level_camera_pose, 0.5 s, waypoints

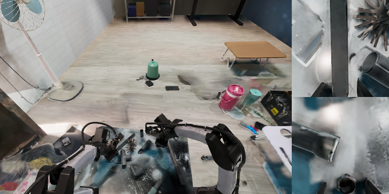R 77 834 385, -29 95 11, 34 0 94, 46. L -190 833 327, 28 91 29, 71 0 -70, 38. Camera 848, 0 73 68, 100 0 0
R519708346471595511534500594046 L452708332528591529571500430038

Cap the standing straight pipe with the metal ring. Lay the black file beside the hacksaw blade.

R519707347470595511534500594000 L452707333529591531571501430000
